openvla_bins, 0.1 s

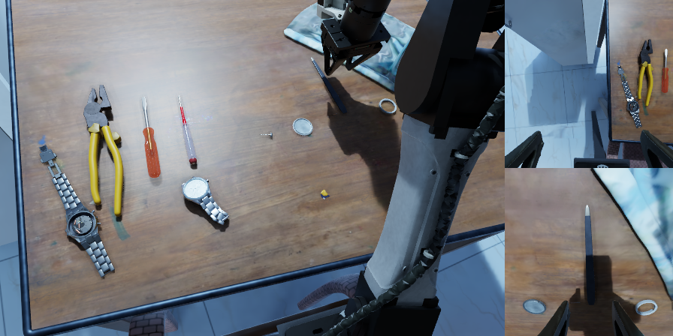R 161 -188 658, -10 45 89, 93 -27 25, 42. L -377 -40 242, -24 2 97, 95 -21 24, 93. Camera 542, 12 -45 -89

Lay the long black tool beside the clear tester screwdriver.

128 128 128 127 128 128 116 128 128 128 128 128 128 255
